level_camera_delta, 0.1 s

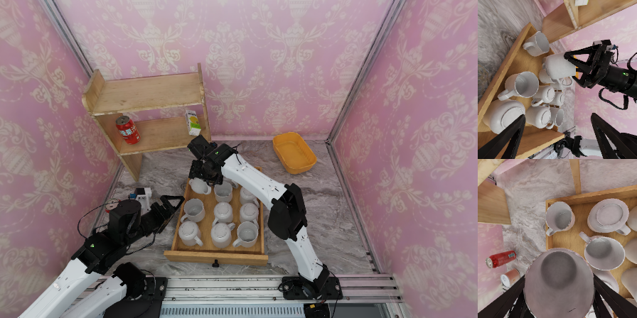R -141 693 478, -34 88 33, 93 37 -2, 77. L -218 663 332, 53 47 71, 53 -83 16, 95. Camera 890, 0 77 63, 100 1 0

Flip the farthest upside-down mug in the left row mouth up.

R488498509521489481485 L479536477479490519501
